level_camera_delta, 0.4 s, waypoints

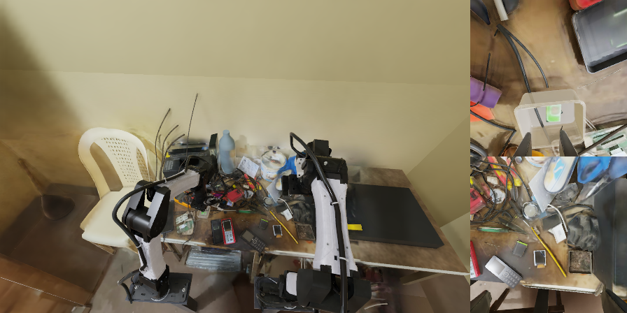R 211 567 373, -2 92 38, 100 3 -3, 89. L -161 799 434, -2 100 -3, -23 -3 -97, 21. Camera 845, -1 72 69, 100 2 0

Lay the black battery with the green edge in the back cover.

R464568496484517502491 L492443500505463498508
